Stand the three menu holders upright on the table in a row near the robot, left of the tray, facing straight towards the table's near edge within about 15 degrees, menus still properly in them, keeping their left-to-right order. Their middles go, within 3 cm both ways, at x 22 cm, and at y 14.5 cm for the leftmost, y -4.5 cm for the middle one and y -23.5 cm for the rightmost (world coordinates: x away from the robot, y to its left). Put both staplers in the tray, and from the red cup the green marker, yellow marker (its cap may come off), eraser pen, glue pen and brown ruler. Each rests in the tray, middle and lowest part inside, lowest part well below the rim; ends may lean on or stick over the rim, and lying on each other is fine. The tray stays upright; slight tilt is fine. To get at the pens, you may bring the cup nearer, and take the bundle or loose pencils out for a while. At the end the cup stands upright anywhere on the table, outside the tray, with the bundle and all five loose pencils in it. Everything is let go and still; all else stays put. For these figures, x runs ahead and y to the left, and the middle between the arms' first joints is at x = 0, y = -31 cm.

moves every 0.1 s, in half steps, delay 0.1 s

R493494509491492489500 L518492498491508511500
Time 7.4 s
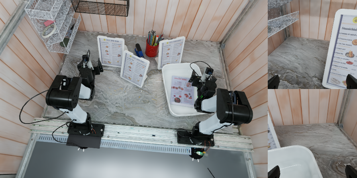C563 R606703386523518596597501476094 L442699401489512599599500511094

R484486518482486478500 L536484496482518522500
R477476529477478468500 L552474495475526531494
R473470535474474464500 L560472496474532537494
R469486531468470461500 L562492494466536540494
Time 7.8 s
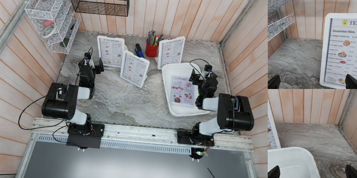C563 R605699389520521596598488482094 L447692401495515599599510503089

R465500528464468462500 L561510490460536542500
R462500526464464462500 L563512485458538543495
R460494526468462461500 L565504483462540542500
R460486526470462463500 L562498481466542542500
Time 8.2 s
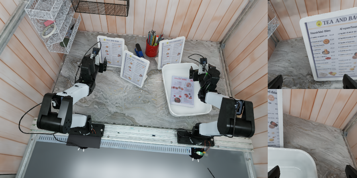C563 R602698394511534593595469500094 L456690400507531595595528484083

R458482524472460463500 L562496481468544542500
R458480524474458464500 L562492479470546539494
R458482524474456464500 L564488477472546537494
R458488524474454464500 L564488477471548535494
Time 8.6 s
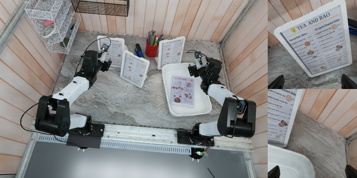C563 R598694398503542591588456517094 L463687399517543589585540464079

R456494525474454466500 L564492475471548535500
R456496523477452468500 L564498475471550533500
R456494521479450470500 L564498473473552531500
R454490523481448472500 L563496471475554529494
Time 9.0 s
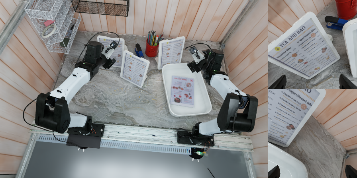C563 R595690403493551586574445539094 L471682397528555579568547443075

R454486523481446474500 L563492471475556529494
R452486523483444476500 L565490469477556527494
R452488519483444476500 L565490469476556525500
R452492517484442478500 L565494465476558525500
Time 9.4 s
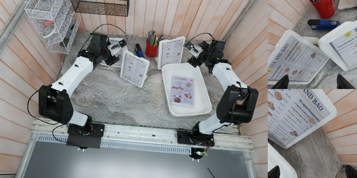C563 R591686410480559578552438559094 L481678396538567564542549423067

R451492515484442478500 L565494463476558525500
R451492515486442479500 L562494461476558523495
R451492513486442481500 L562494459476558521495
R451494513486440483500 L560496460476558519495
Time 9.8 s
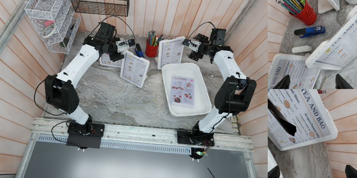C563 R587683416470564571531436571094 L489675396544575549518546413063

R455496513486440485500 L560498458476560519500
R457502513487438487500 L562500453474560517500
R459506510487438489500 L561502451474560517500
R465512496487454495500 L539508454477544510500
